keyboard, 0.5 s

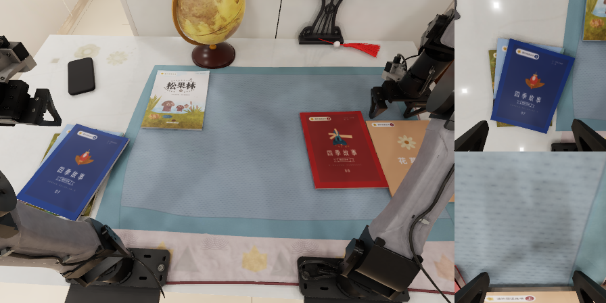R 434 534 436, 0 100 -1, 100 0 -2, 92. L -389 368 299, 2 97 25, 100 -1 -5, 91. Camera 545, -2 86 51, 100 2 0

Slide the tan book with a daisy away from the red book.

R> s14
